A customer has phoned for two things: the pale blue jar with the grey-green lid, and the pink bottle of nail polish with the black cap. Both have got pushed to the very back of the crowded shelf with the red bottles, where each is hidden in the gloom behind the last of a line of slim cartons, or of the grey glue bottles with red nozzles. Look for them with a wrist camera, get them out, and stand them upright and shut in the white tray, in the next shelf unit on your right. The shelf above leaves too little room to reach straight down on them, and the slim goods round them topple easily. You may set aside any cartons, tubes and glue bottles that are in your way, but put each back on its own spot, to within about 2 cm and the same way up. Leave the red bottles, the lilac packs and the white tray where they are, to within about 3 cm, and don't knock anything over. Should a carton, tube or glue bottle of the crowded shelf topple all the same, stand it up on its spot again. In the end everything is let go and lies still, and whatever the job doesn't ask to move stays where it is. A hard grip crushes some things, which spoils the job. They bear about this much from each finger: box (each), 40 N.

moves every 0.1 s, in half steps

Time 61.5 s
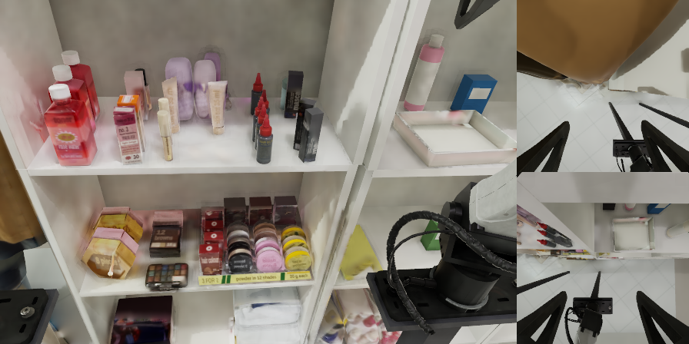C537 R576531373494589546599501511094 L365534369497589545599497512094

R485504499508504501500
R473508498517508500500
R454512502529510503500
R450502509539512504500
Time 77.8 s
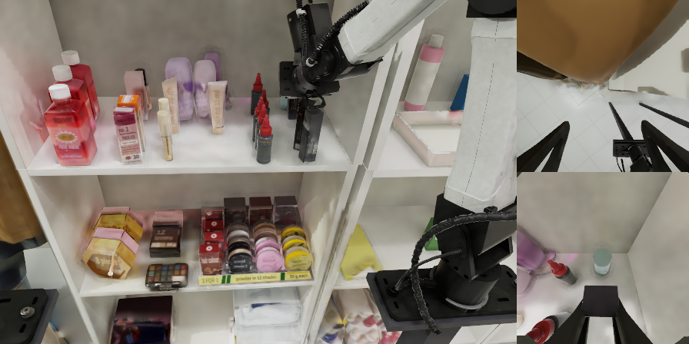C537 R523583436494553584600498509027 L365534369497589545599497512094

R501354470570512512500
R501362453566514512500
R503372441564514512500
R502388432557514509500
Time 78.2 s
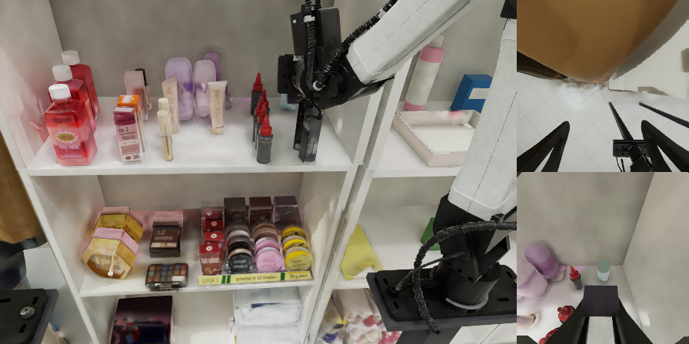C537 R522570426495529596600498506027 L365534369497589545599497512094

R502400428550514509500
R504414446539512509500
R497428445531510508500
R491442441526508506500
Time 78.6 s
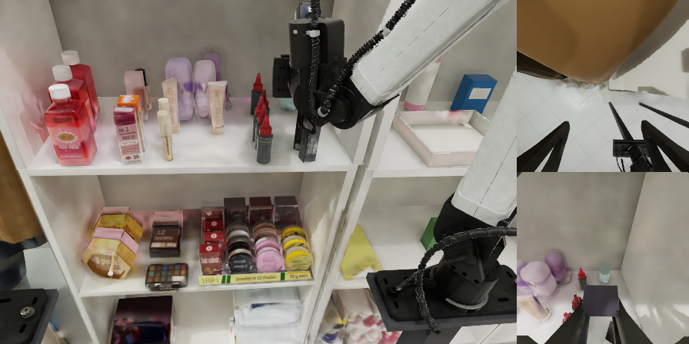C537 R519564415497516599600496504027 L365534369497589545599497512094

R487454444519506505500
R474450449514504508500
R465442457510502512500
R466444466508502512500
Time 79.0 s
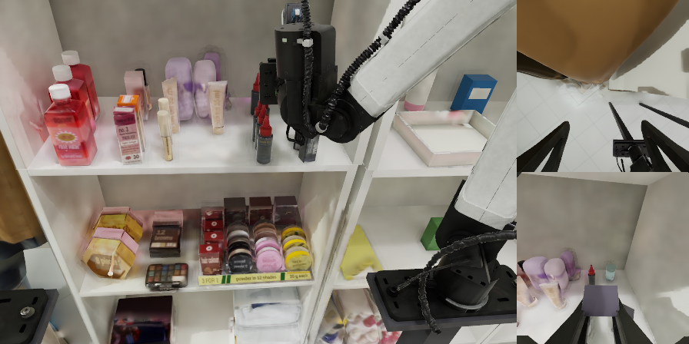C537 R512562406494512599600496507027 L365534369497589545599497512094

R453458467501500509500
R445472470493498506500
R454480476494498504500
R453504482487498501500
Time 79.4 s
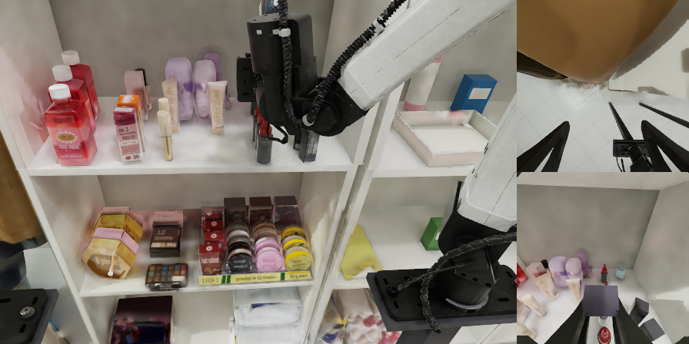C537 R503559401489514598599498511027 L365534369497589545599497512094

R454528487482500497500
R461524491484500496500
R454540491478496496500
R452550490472492496500
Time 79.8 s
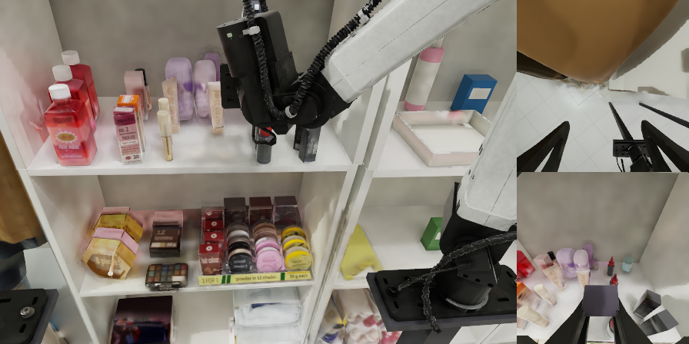C537 R497563399488522597599498513027 L365534369497589545599497512094

R449556498465494497500
R454564504460494498500
R468568511458500497500
R480566518460502498500
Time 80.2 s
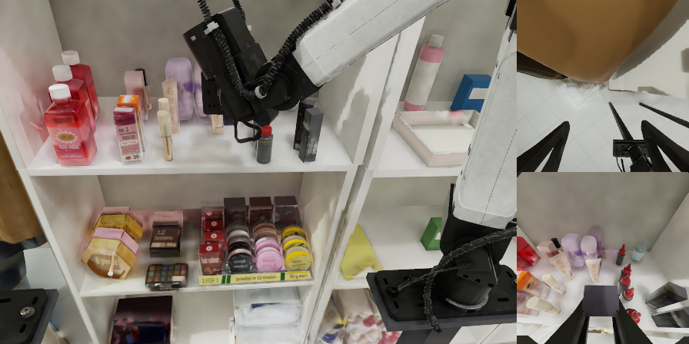C537 R489571399486538591599499515027 L365534369497589545599497512094

R488560519464504499500
R494554521467506498500
R494546517472504500500
R492540514475504499500
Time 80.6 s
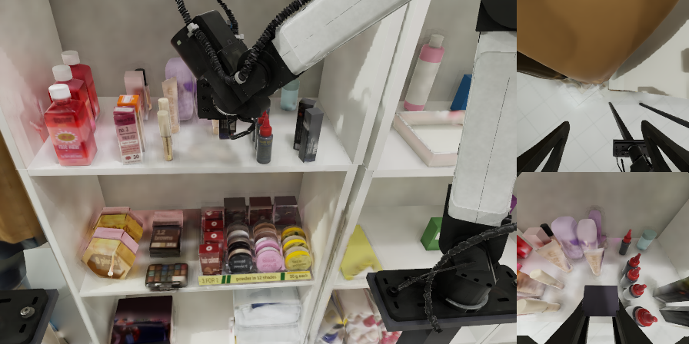C537 R488577402488550586599501513027 L365534369497589545599497512094

R496536511479504498500
R495532513483504500500
R498528512487504499500
R498526512490504498500
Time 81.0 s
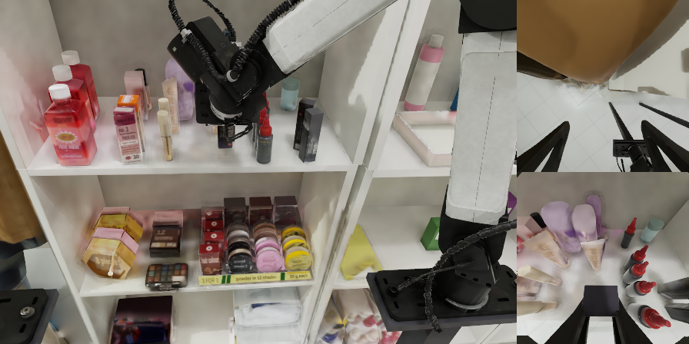C537 R487583402489557582599501512027 L365534369497589545599497512094

R492512514495504502500
R487498517498504506500
R492498514500504506500
R498502512
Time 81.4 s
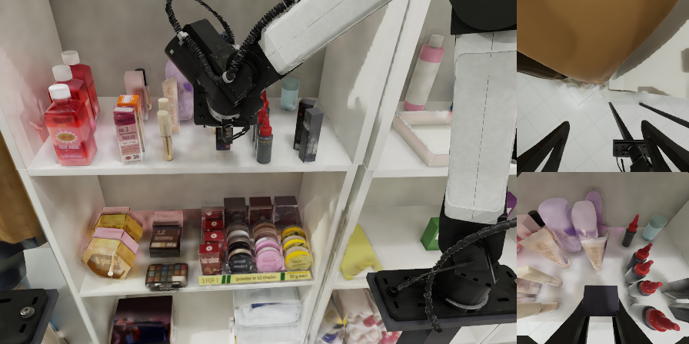C537 R486584403489557581599502511027 L365534369497589545599497512094

R503512508497502501500
R506516507
R509520505
R511522504496502499500
R511522504
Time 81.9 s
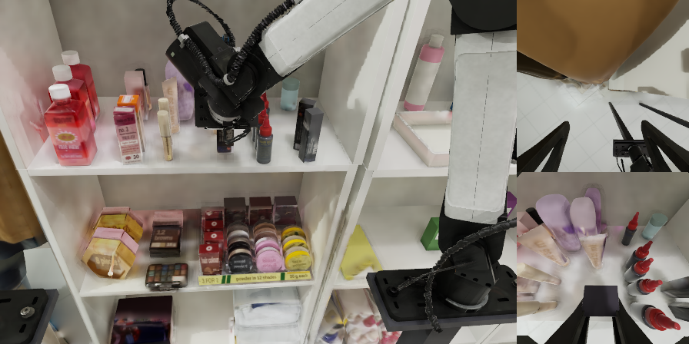C537 R487585402490558581599502511027 L365534369497589545599497512094

R508516507
R508516507
R508516507
R506516507
R506514507
R503512508
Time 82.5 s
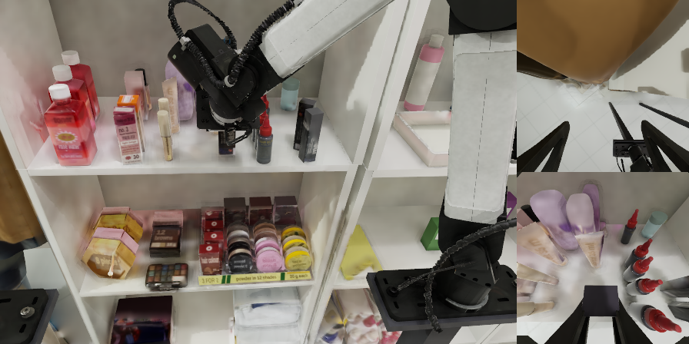C537 R488586402490559580599501511027 L365534369497589545599497512094

R502508505
hold
R497500501502500501535
R497498501502500501535
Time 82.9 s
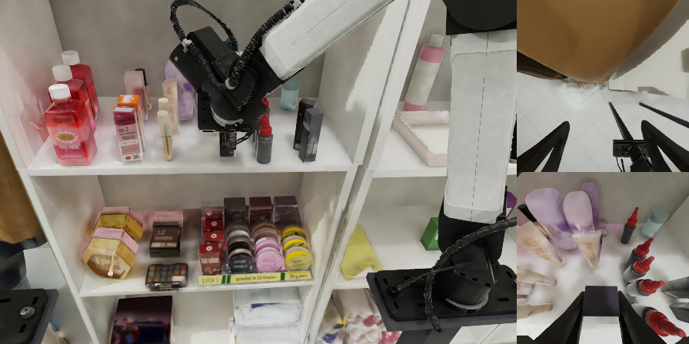C537 R488587403490559580599502510042 L365534369497589545599497512094

R498500499500500500519
hold
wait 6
R508480479501502498500
R515460461503502497500
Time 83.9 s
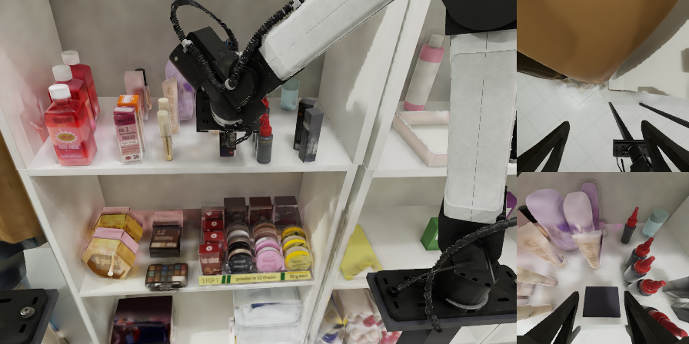C537 R488587403491559580599503510061 L365534369497589545599497512094

R518448453506502496500
R515434454510500497500
R518418481515500499500
R525414503519500501500
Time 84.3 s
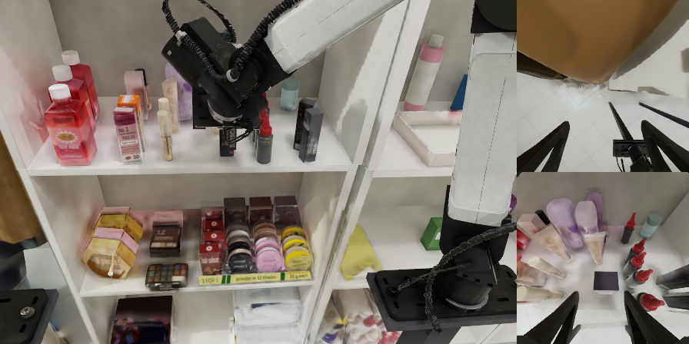C537 R487580398489557581599503512061 L365534369497589545599497512094

R527414523521496502500
R528412539522494504500
R533412560527494508500
R533412570532494512500
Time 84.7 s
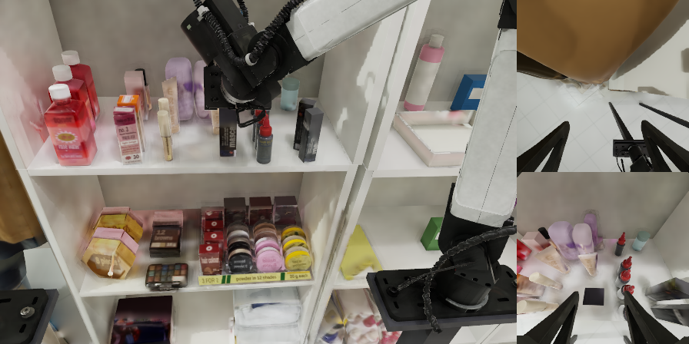C537 R492573404489550586599502512061 L365534369497589545599497512094

R524422561529492513500
R522448555524490509500
R523468556519490505500
R533488560516492502500
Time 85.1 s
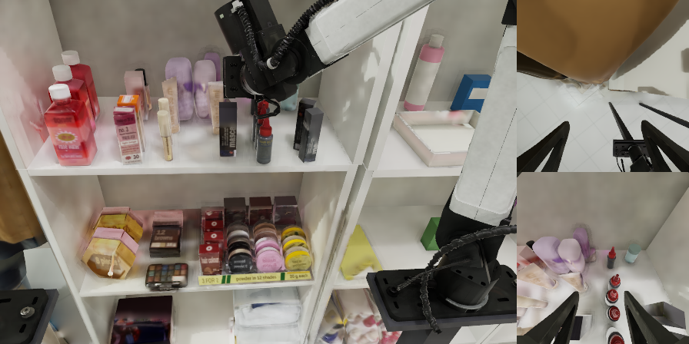C537 R499571413489544589599501512061 L365534369497589545599497512094

R522488549514492503500
R522496549510492502500
R526504551504490500500
R537514559501492498500
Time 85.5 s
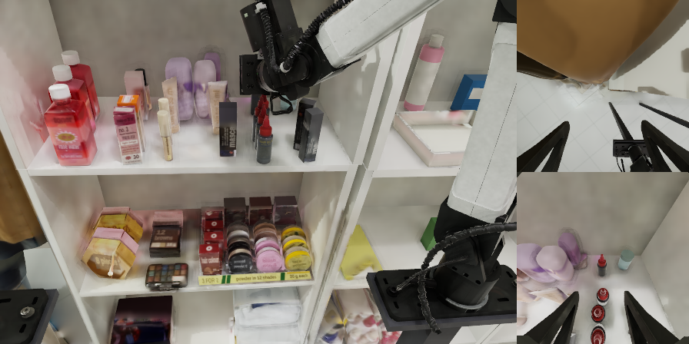C537 R506573421491543590599500511061 L365534369497589545599497512094

R530510546503492499500
R524500548500492500500
R522490555499492502500
R524482567497492503500
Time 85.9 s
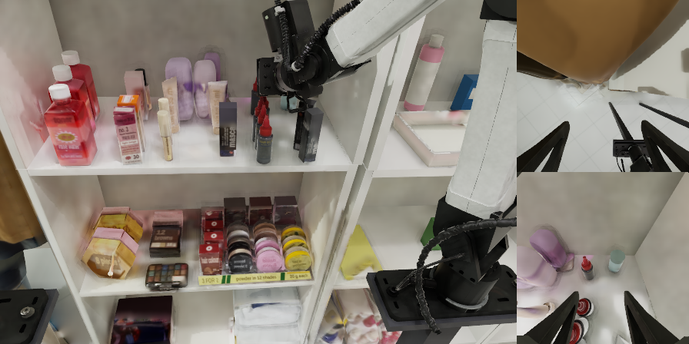C537 R513577427492546588600498510061 L365534369497589545599497512094

R533482577494494504500
R533490570490494503500
R526506559485492501500
R521520551483492500500
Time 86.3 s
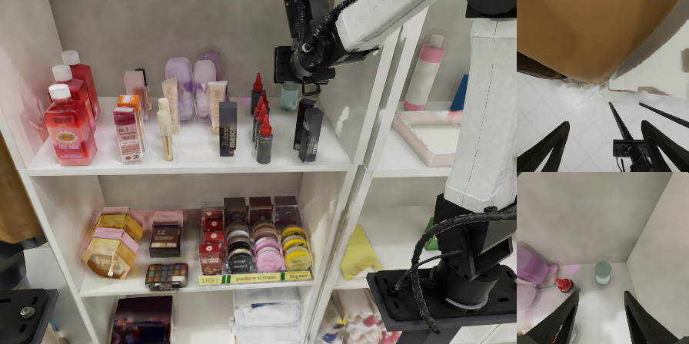C537 R523577441495550586600501505061 L365534369497589545599497512094

R510522542483492500500
R502522535485492501500
R493508523491490501500
R492506521495492502500
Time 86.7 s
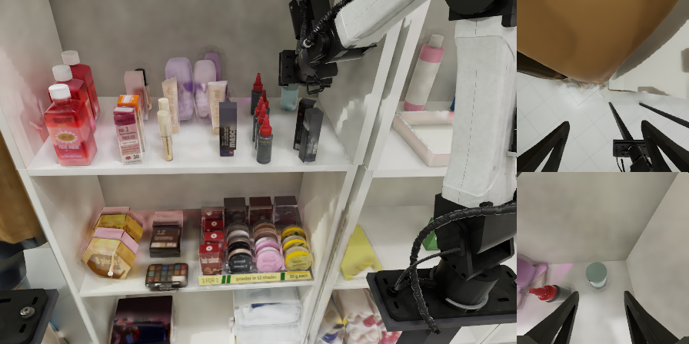C537 R525582445496557582600501505061 L365534369497589545599497512094

R490504520497494503500
R490498522
R491498518499496504500
R492496514499496502500
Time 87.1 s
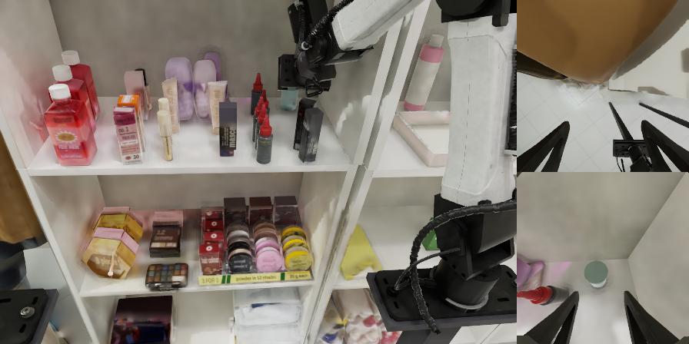C537 R525586446495559581600501505061 L365534369497589545599497512094

R491498514
R491498514499496502500
R491500514
R491498514499496504500
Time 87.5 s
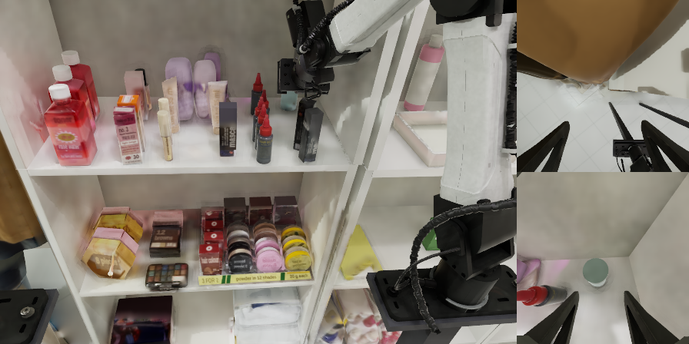C537 R525588447496561579600500505061 L365534369497589545599497512094

R491494512
R491488512
R493484512
R493484512
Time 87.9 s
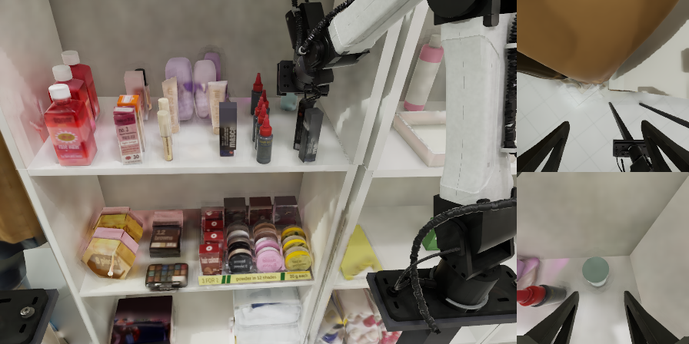C537 R525589447496561579600500506061 L365534369497589545599497512094

R493484512
R494486510
R496492505
hold
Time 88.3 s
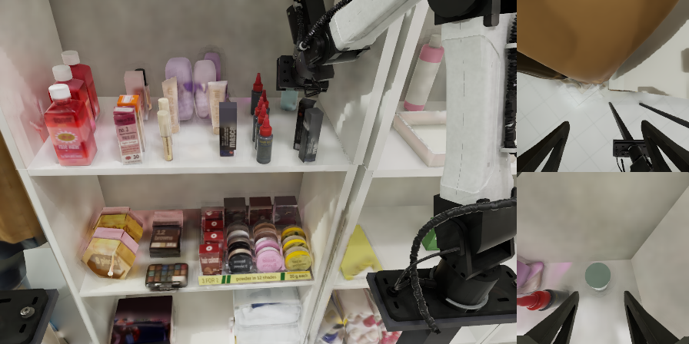C537 R524587448494560579600502507061 L365534369497589545599497512094

hold
hold
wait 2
R493508506498500499500
R487516512496498500500
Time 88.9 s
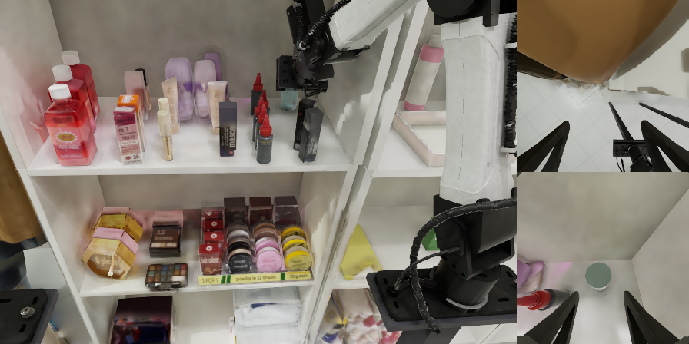C537 R524588449493561579600502507061 L365534369497589545599497512094

R488530519494500500500
R495542519491500501500
R497542520493502502500
R496536522497502501500
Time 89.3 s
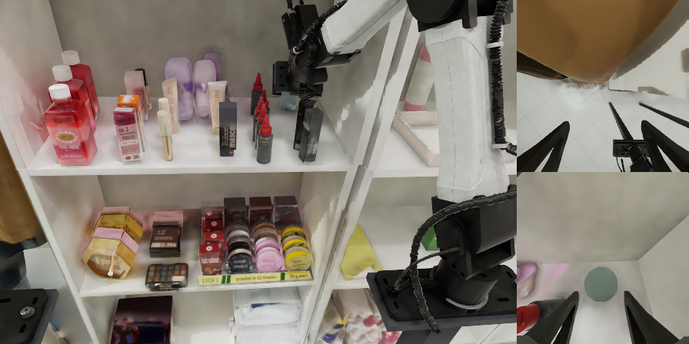C537 R522593452493564577600502507061 L365534369497589545599497512094

R496526522
R496520522500500500500
R498514523
R498512523
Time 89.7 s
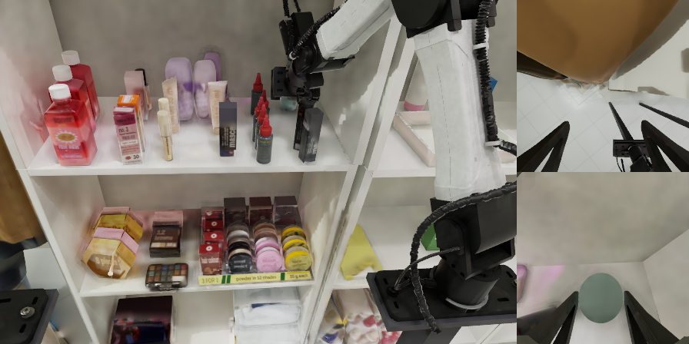C537 R522597455494565576600502506061 L365534369497589545599497512094

R498510516
R496510511
R495504507503500499495
R495498507504500500495
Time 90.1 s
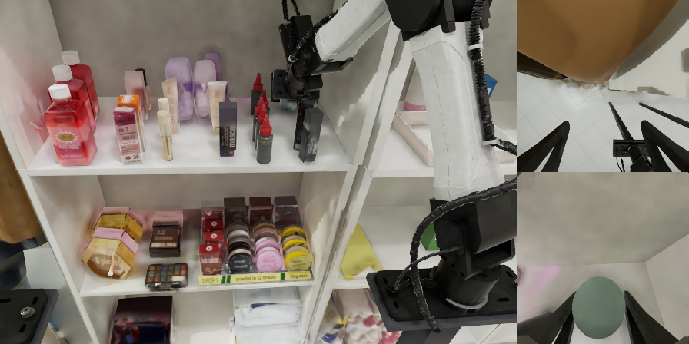C537 R522599456494565575600502506058 L365534369497589545599497512094

R495496507504500500491
R496498505504498501491
R496498505504498501491
R496498505504498501491
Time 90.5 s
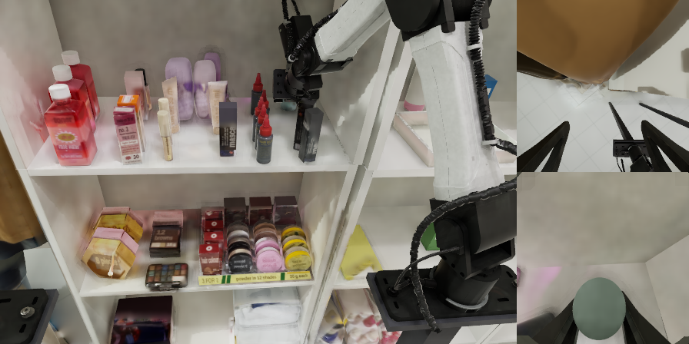C537 R522599457494565576600502506045 L365534369497589545599497512094

R496496505504500500491
R496496505504500500491
R497496503502500501491
R499496504502500501495
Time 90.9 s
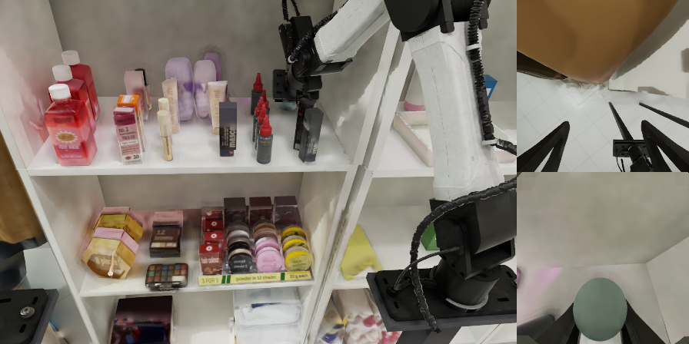C537 R522599457494565576600502506041 L365534369497589545599497512094

R499496502502500501495
R501476498511502500495
R505456493518502498506
R506446490522502498500
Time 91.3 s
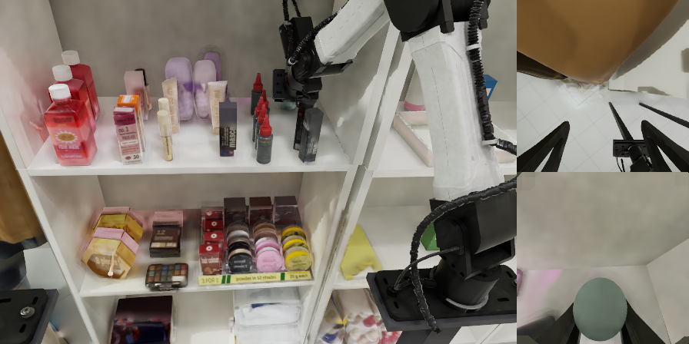C537 R522599457493563577600503507041 L365534369497589545599497512094

R508436486523504500500
R506434483522504500500
R506432485519504501500
R504432491516504502500
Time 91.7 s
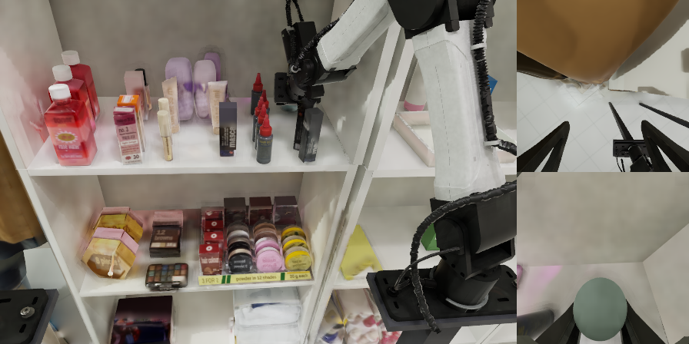C537 R523599455494560580600502507041 L365534369497589545599497512094

R502434494515504501500
R501436496515504501500
R504440495515504501500
R502442494513504501500
